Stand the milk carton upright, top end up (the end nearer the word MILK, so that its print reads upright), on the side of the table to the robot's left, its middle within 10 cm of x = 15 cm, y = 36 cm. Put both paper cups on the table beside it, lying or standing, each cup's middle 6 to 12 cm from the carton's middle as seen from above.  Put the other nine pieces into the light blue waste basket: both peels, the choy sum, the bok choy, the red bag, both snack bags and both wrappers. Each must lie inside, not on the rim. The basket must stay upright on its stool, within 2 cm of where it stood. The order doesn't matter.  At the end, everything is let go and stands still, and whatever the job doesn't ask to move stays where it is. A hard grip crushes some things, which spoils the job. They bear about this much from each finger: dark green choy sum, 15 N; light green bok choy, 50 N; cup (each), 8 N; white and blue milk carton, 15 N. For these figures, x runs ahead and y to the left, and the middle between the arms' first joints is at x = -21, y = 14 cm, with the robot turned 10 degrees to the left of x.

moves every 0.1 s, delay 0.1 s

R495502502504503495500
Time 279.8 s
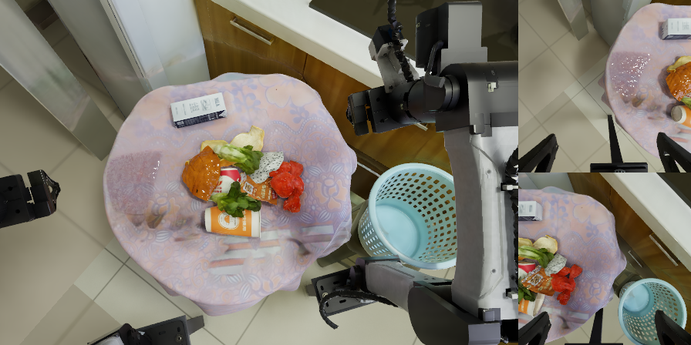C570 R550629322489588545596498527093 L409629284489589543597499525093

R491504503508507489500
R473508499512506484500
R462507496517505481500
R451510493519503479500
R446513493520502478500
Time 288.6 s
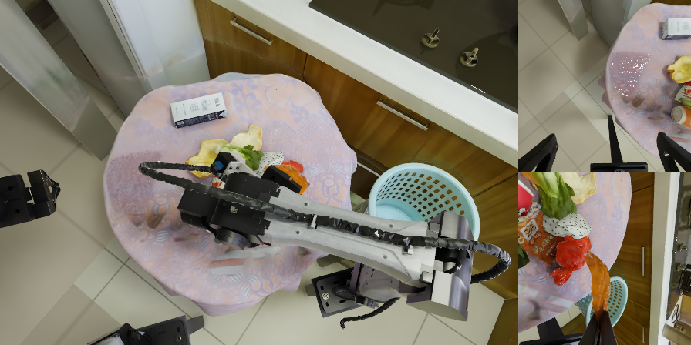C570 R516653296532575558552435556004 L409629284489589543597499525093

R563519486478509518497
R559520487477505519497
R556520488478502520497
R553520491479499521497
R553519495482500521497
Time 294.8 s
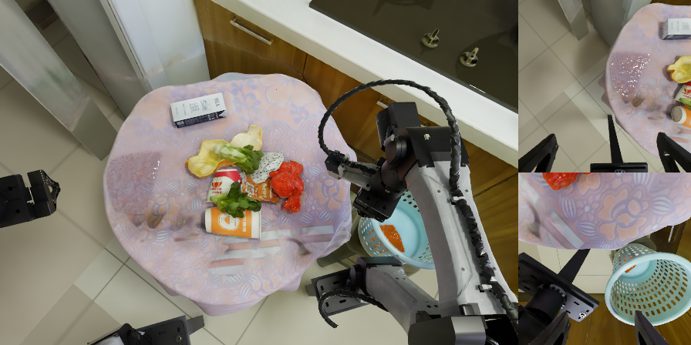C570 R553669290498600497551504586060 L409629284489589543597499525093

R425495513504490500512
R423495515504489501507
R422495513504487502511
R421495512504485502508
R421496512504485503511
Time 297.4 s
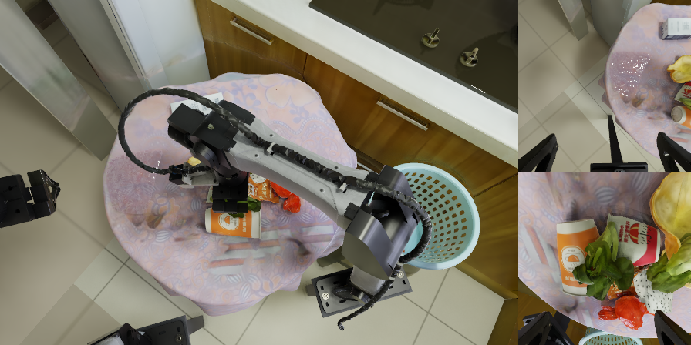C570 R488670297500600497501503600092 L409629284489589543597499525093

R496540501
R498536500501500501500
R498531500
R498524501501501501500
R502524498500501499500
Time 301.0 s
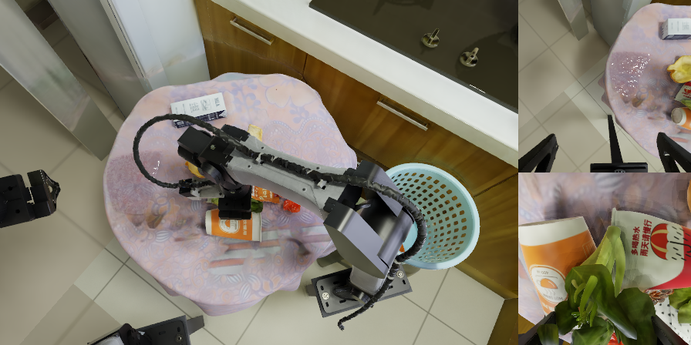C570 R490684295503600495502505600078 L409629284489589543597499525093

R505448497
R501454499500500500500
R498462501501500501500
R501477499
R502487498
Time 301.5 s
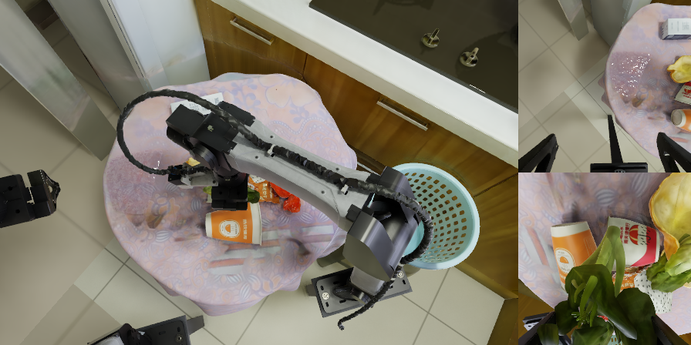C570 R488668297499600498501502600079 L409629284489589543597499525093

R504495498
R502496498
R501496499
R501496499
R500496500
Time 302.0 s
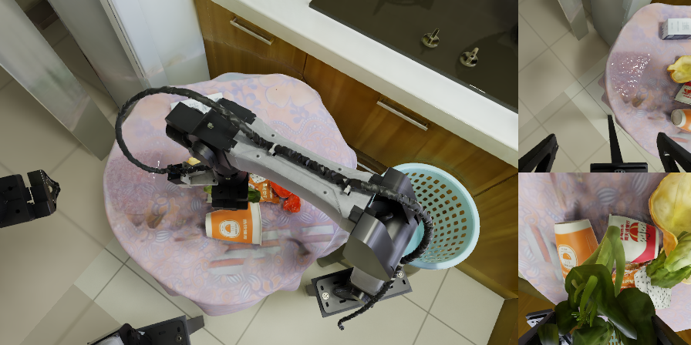C570 R488667296500600497501503600079 L409629284489589543597499525093

R499496500
R499498501
hold
hold
hold
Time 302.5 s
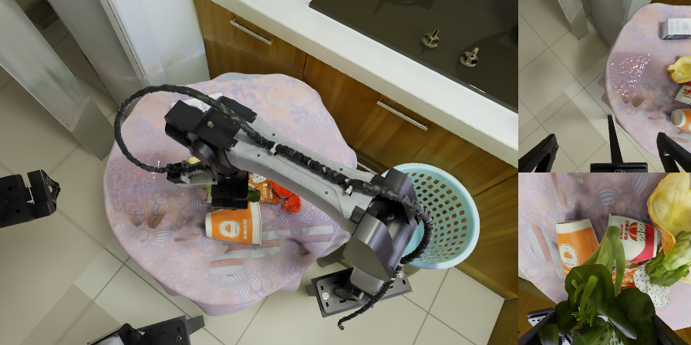C570 R488666296500600497501503600079 L409629284489589543597499525093

R510501502502503500500
R520502504504507501500
R541502505506511501500
R556502507508515502500
R569502508509519501500
R574503507509521501500
R576505506509519501500
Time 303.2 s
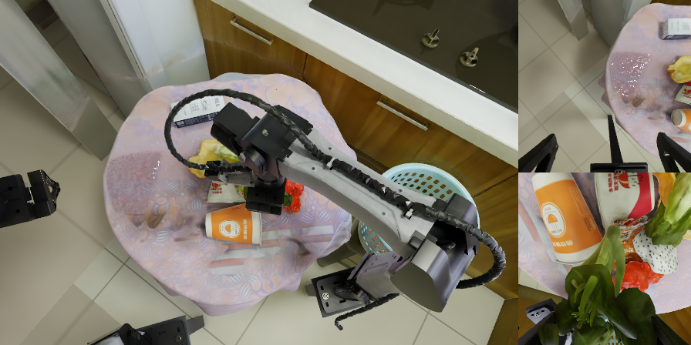C570 R508665295499600502517498598079 L409629284489589543597499525093

R576507505508517501500
R576508506509515500500
R576508506509513499500
R574508507509511499500
R573508507509510500500
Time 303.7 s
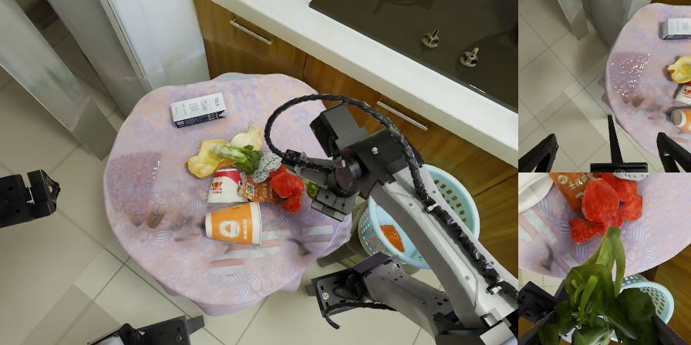C570 R540666295498599513546489588079 L409629284489589543597499525093

R573508509509510500500
R573508510510510501500
R574507512511511500500
R575507514512511500500
R578511516514515499500
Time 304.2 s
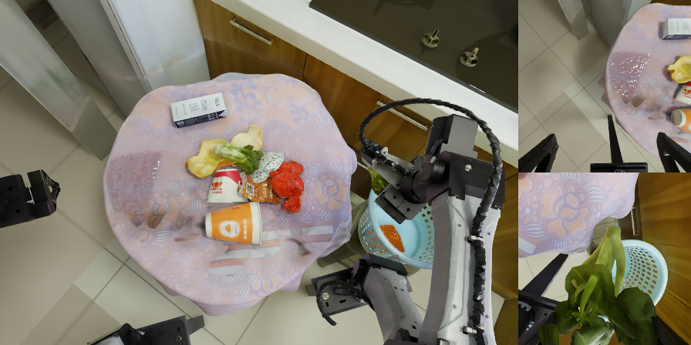C570 R573667295505597524571480567079 L409629284489589543597499525093

R581516517515518499500
R579528517515519498500
R577537516515519497500
R567549515512510495500
R560557514509503493500
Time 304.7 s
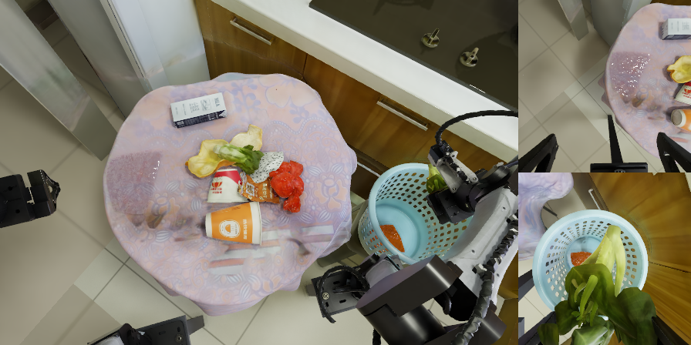C570 R603677296513594532589475538079 L409629284489589543597499525093

R547566514508499492500
R538570513507498491500
R528572513507498491500
R523571514508498490500
R519572512508499491500
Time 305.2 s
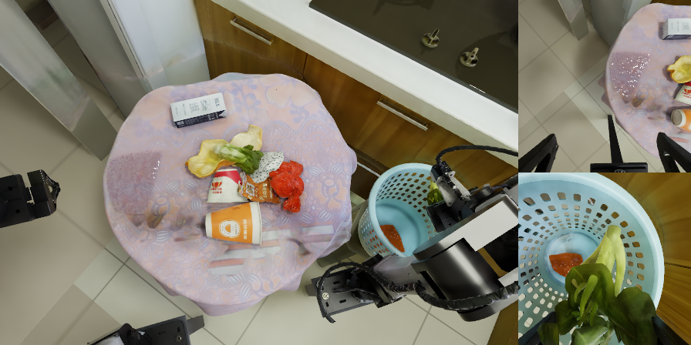C570 R614706296514593533590474535079 L409629284489589543597499525093

R517572511508499491500
R514573509507499492500
R511573507506499493500
R507567505505499495500
R504561503504499496500
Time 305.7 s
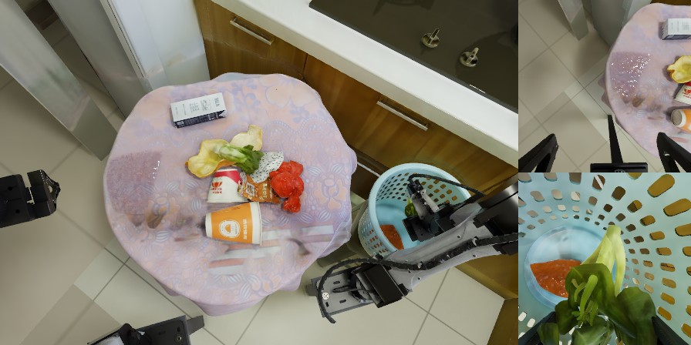C570 R613739296512594532590476536079 L409629284489589543597499525093

R507547505504499496500
R505538504504499497500
R500530501503499498500
R495527497502500500500
R492518496
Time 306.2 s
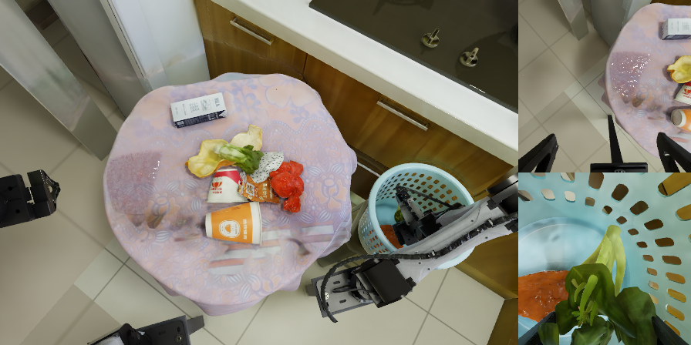C570 R614758296513594533590475536079 L409629284489589543597499525093

R493510496
R495504497501499501515
R494503497501499501515
R493503496501500502509
R491504495
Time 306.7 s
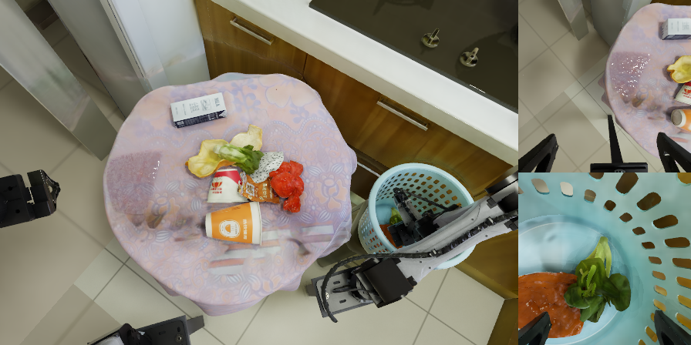C570 R614760297513593533590474536092 L409629284489589543597499525093

R492504495
R493504496
R494503497
R497501498
hold
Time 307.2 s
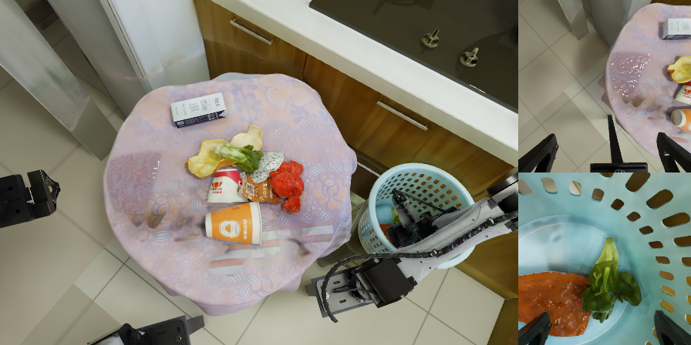C570 R613761296512593534590476535092 L409629284489589543597499525093

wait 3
R492491494495501504500
R485481488491502508500
R483460485488503510500
R488442487486504509500
R490428489485504509500
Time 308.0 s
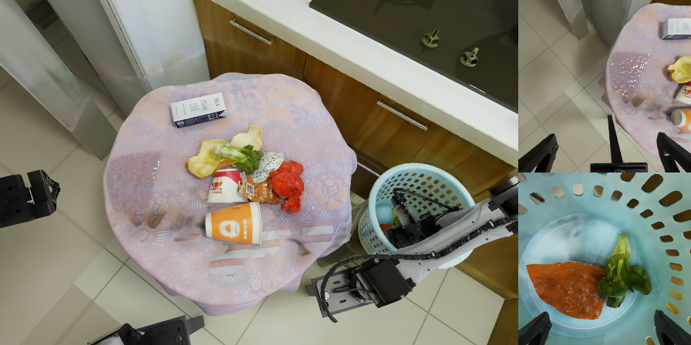C570 R609751293506596528592484536092 L409629284489589543597499525093

R486424486483504510500
R483422483482505511500
R482422482481505511500
R483420482481506511500
R484419482481506510500
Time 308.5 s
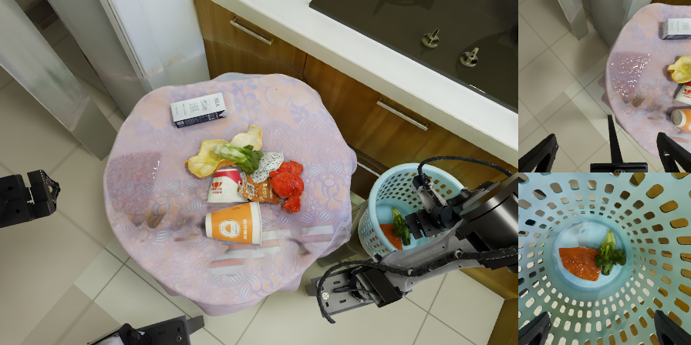C570 R611723294504598519593490534092 L409629284489589543597499525093

R480417482481508510500
R475416482481508509500
R465419486481510508500
R458422490482511507500
R446434494487515504500
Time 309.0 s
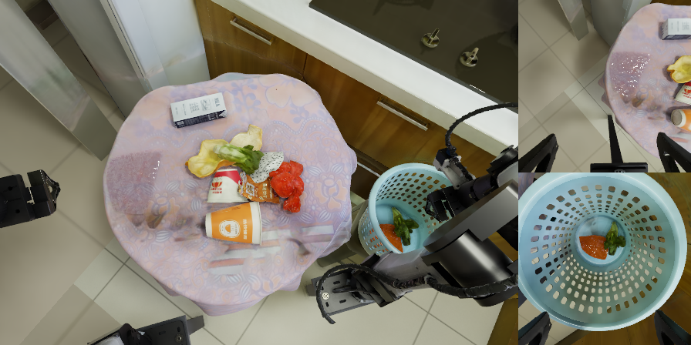C570 R608691296499600505596500529092 L409629284489589543597499525093

R440443496492518501500
R431458498495520499500
R430467502498521497500
R427480503498521497500
R426489501498521497500
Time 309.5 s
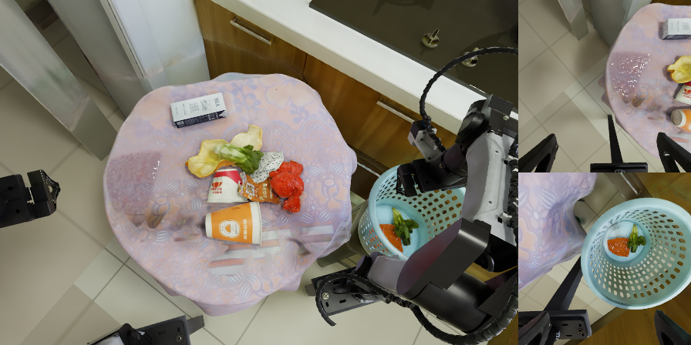C570 R583674301498600502598502519092 L409629284489589543597499525093

R425496499497521498500
R427497500499521497500
R429497502500520497500
R429497504501520497500
R430497508501518497500
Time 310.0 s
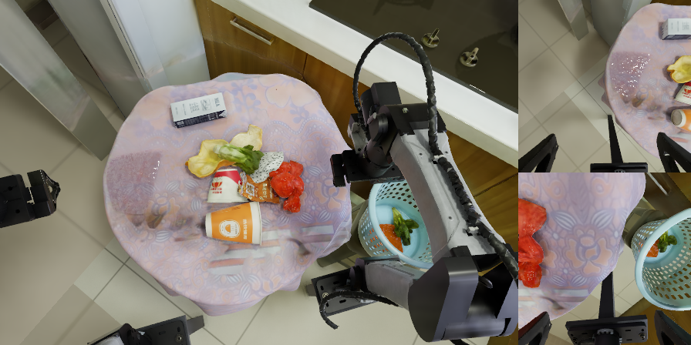C570 R549674303498600498599502510092 L409629284489589543597499525093

R430495513502517498500
R437493515504514498500
R445493513505511499500
R461493510504508499500
R472492508504505499500
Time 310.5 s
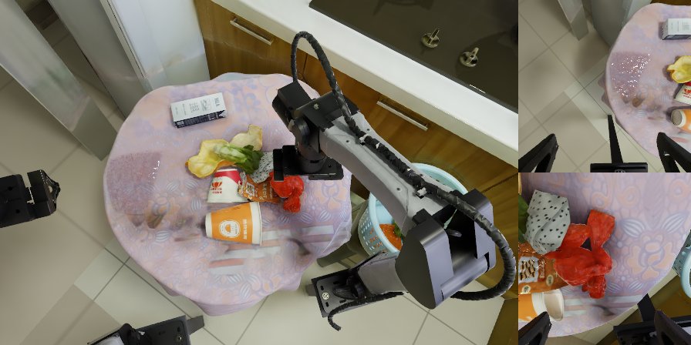C570 R522675306500600496600500503092 L409629284489589543597499525093

R486492507504504499500
R494491506504503499500
R498492505504502499500
R499492505504501499500
R499492505504501499500
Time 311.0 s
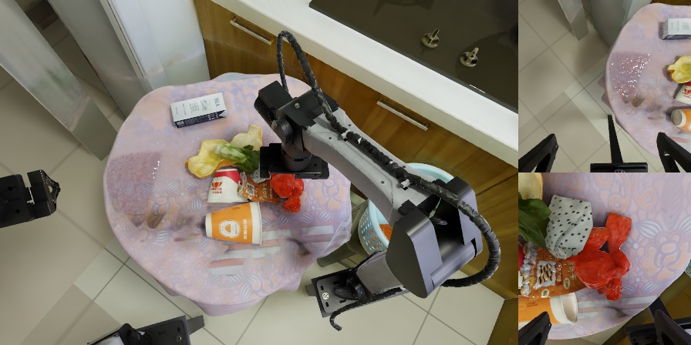C570 R517676306500600496600500500092 L409629284489589543597499525093

R499492505504501499500
R500493504503501499500
R502495502
R503497500
R503498499
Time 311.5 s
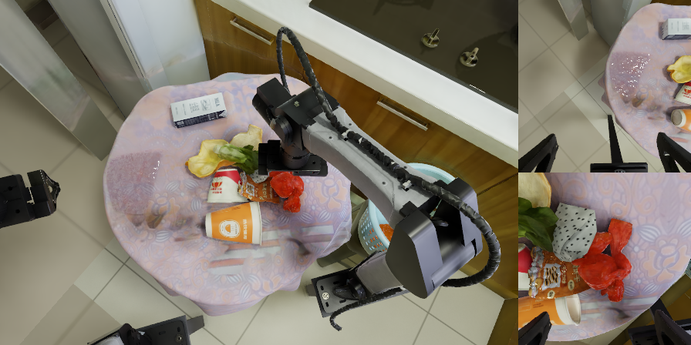C570 R516674308500600499600500499092 L409629284489589543597499525093

R502498499
hold
hold
hold
R499498500
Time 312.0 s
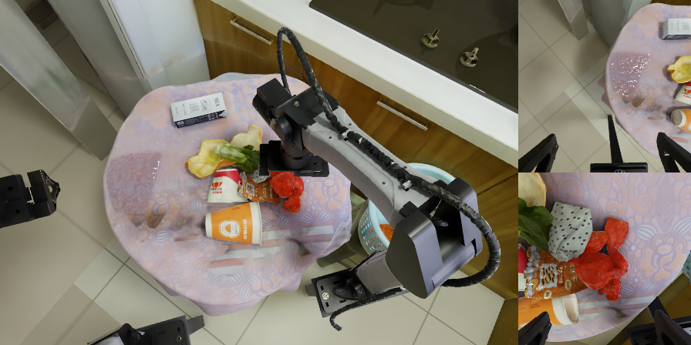C570 R517674308502600499600498499092 L409629284489589543597499525093

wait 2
R495510505503500502500
R492522509505500504500
R493539507504500503500
R496550504502500502500
R497547502
R498542502500500500500
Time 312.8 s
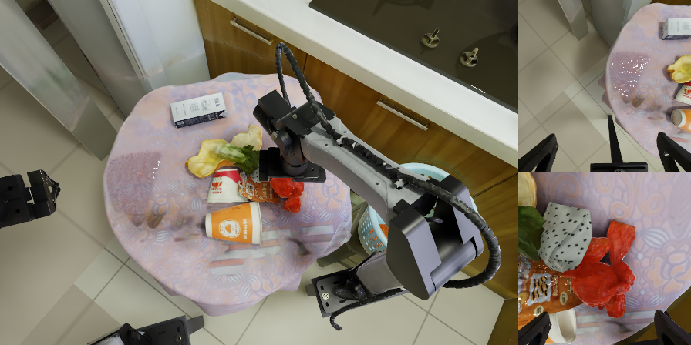C570 R517683308500600501600500499092 L409629284489589543597499525093

R499536500499500499500
R502532497497500498500
R503524496497500498495
R503518496497500498495
R502514497498500498490
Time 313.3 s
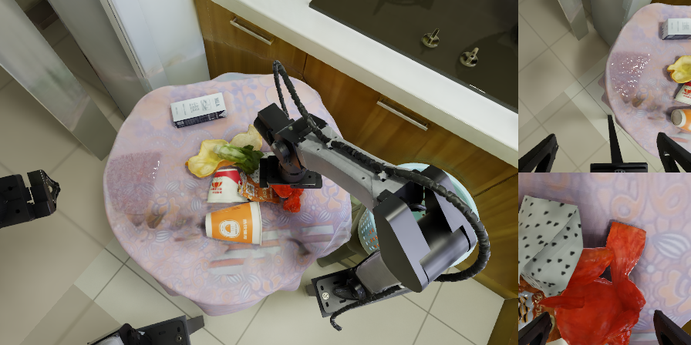C570 R517691307500600501600500499090 L409629284489589543597499525093

R503513496498500498490
R503513496497500498490
R504513495497500498490
R503511496497500498490
R502508497498500499490
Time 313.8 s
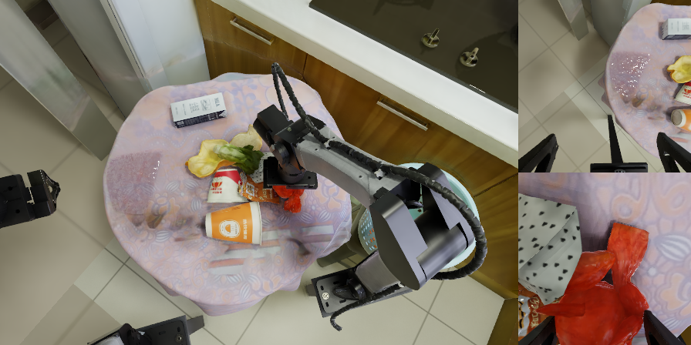C570 R517693307501600500600499499072 L409629284489589543597499525093

R501507497498500500490
R501506497498500499490
R502505497498500499490
R502503497498500499490
R503502497499501499490
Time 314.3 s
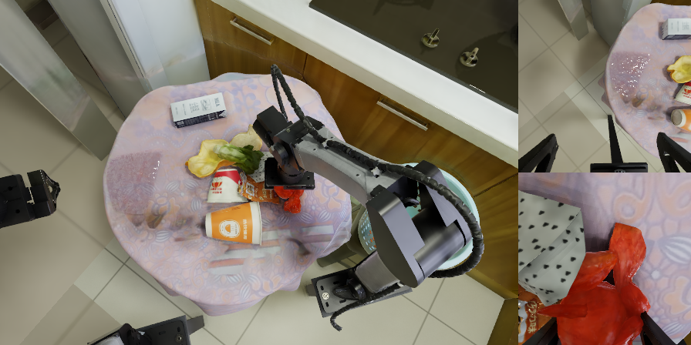C570 R516694307501600500600499499066 L409629284489589543597499525093

R502501498499501499495
R502500498499500499495
R508494494498500498495
R514488490497500497505
R517477487496500497500
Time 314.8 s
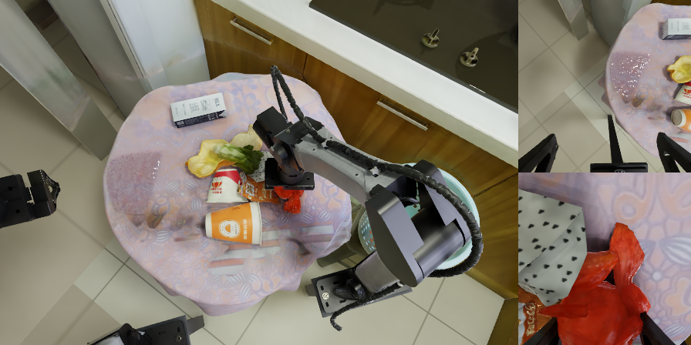C570 R517695307501600500600499499065 L409629284489589543597499525093

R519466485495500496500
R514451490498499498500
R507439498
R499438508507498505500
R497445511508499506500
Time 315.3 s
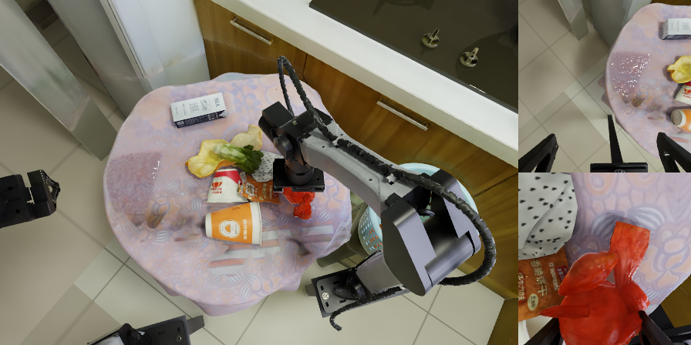C570 R521685303505600493600494499063 L409629284489589543597499525093

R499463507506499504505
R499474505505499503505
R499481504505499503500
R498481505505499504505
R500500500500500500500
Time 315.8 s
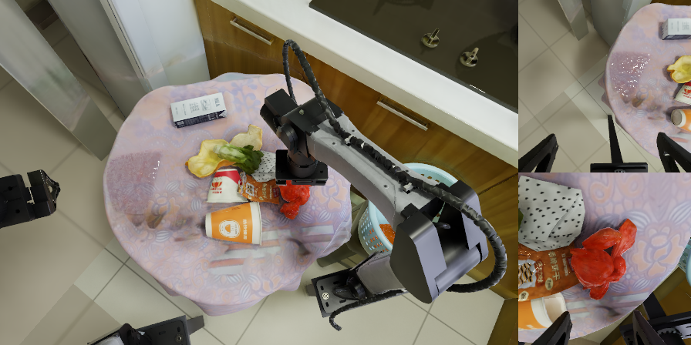C570 R521678304505600494600495498055 L409629284489589543597499525093

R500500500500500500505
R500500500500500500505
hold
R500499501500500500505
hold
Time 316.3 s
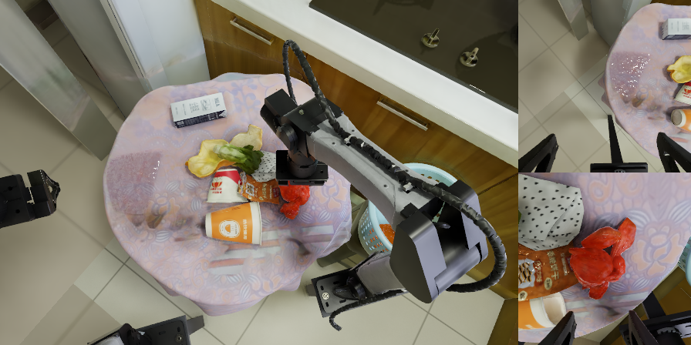C570 R522678303505600494600495498047 L409629284489589543597499525093

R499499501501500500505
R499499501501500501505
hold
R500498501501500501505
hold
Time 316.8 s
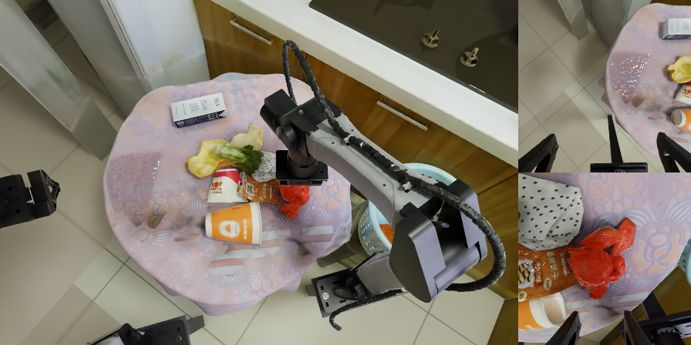C570 R522678303505600493600495498039 L409629284489589543597499525093

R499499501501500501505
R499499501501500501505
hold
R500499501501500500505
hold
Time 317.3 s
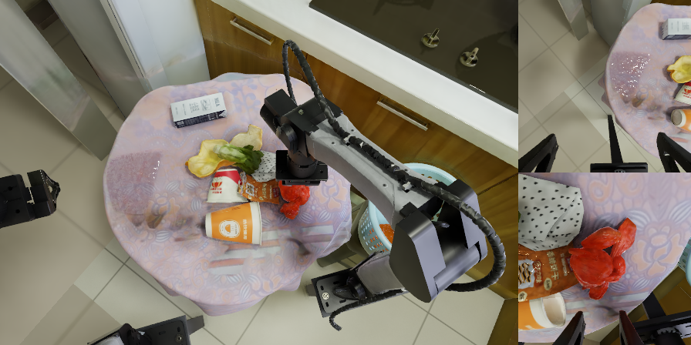C570 R521678303505600494600495498032 L409629284489589543597499525093

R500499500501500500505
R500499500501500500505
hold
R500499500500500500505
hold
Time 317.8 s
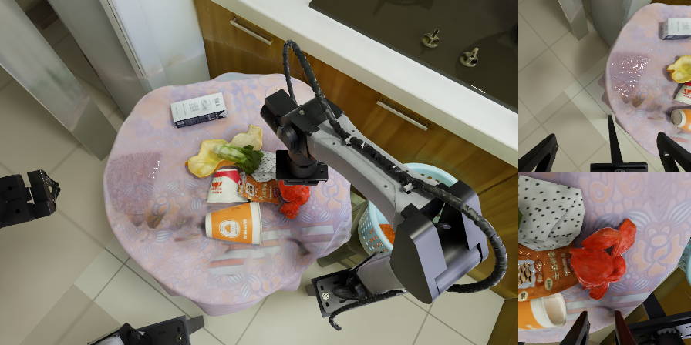C570 R521678304505600494600495498024 L409629284489589543597499525093

R500500500500500500505
R500500500500500500505
hold
R500500500500500500505
hold
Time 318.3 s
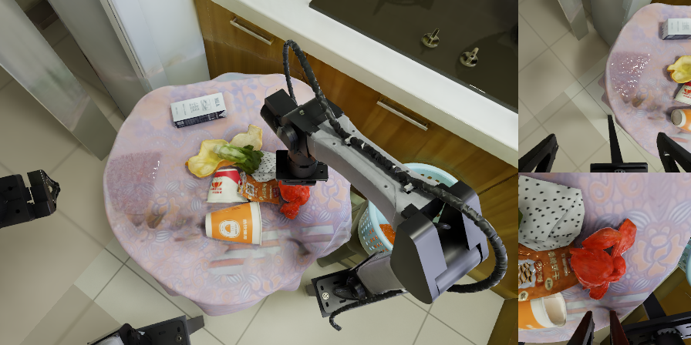C570 R521678304505600494600495498016 L409629284489589543597499525093

R500500500500500500505
R500500500500500500505
hold
R500500500500500500505
hold
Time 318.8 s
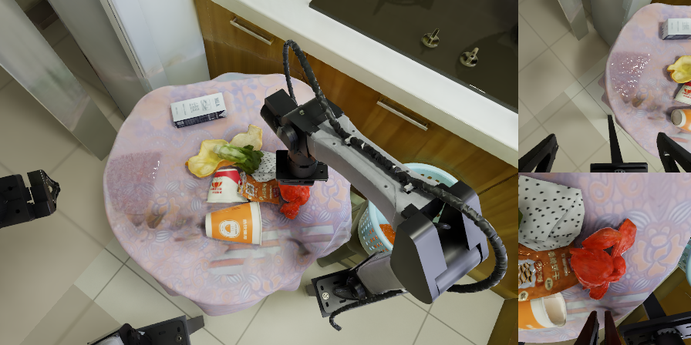C570 R521678304505600494600495498008 L409629284489589543597499525093

R500500500500500500505
R500500500500500500505
hold
R500500500500500500505
hold
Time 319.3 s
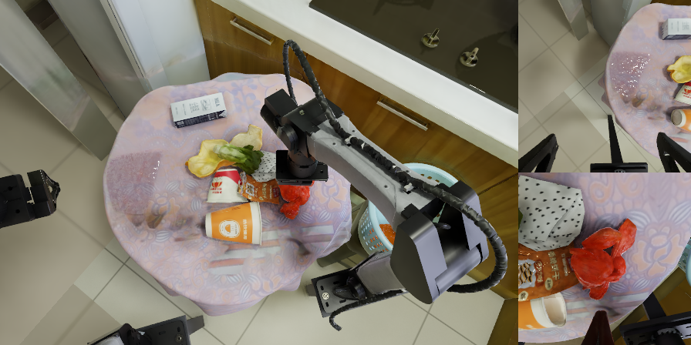C570 R521678304505600494600495498000 L409629284489589543597499525093

R500500500500500500505
hold
R500500500500500500540
R500500500500500500540
R500500500500500500540
R500500500500500500540
R500500500500500500540
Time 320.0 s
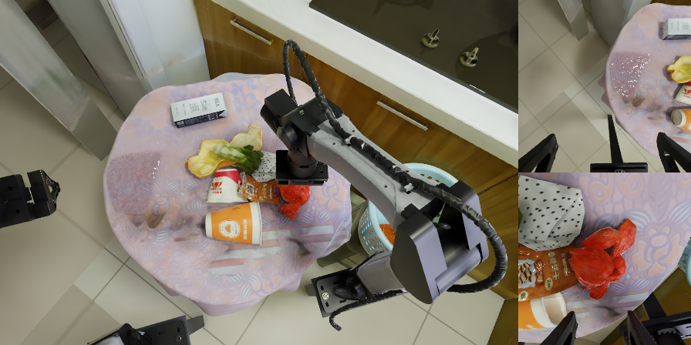C570 R521678304505600494600495498056 L409629284489589543597499525093

R500500500500500500528
R500500500500500500511
hold
hold
hold
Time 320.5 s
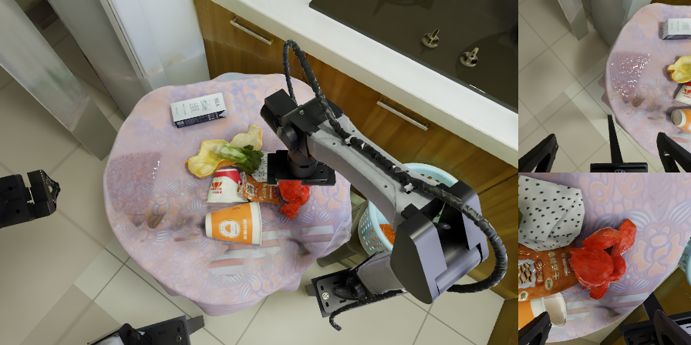C570 R521678304505600494600495498092 L409629284489589543597499525093

hold
R496510506505498504500
R492521512511496507500
R494533509510496507500
R494539508508497505500
R495535508505498503500
R495530507503498502500
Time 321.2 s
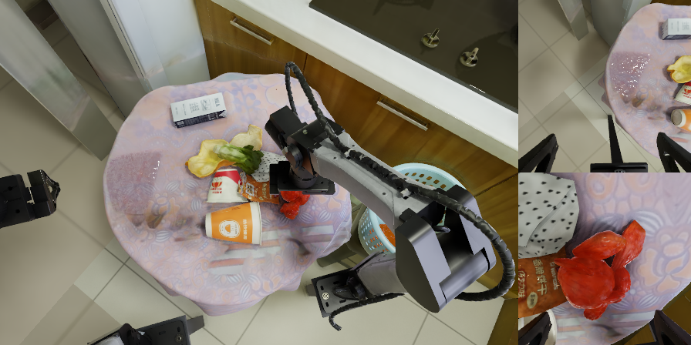C570 R522689302501600499600499500092 L409629284489589543597499525093

R497524505501499501500
R500523501499499499500
R500517500499499499492
R499511501499499499492
R499507502500499499484
